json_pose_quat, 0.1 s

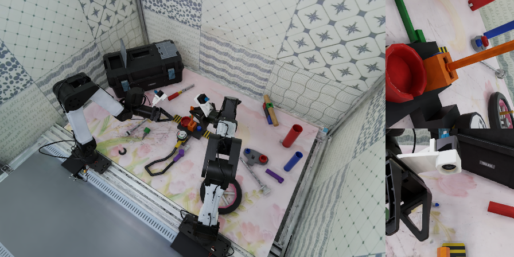R 384 -7 163, -1 96 -27, 100 1 0, 6. L 336 94 90, 41 -87 -29, -35 -44 83, 69. Camera -131 -339 964, 46 30 -84, 54 -84 0
{"right": {"position": [0.384, -0.007, 0.163], "rotation": [0.428, -0.560, -0.567, -0.427], "gripper": 0.006}, "left": {"position": [0.336, 0.094, 0.090], "rotation": [0.528, 0.802, -0.035, 0.277], "gripper": 0.069}}

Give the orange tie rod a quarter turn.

{"right": {"position": [0.383, -0.008, 0.155], "rotation": [0.401, -0.607, -0.526, -0.440], "gripper": 0.000}, "left": {"position": [0.336, 0.094, 0.089], "rotation": [0.528, 0.802, -0.036, 0.277], "gripper": 0.070}}
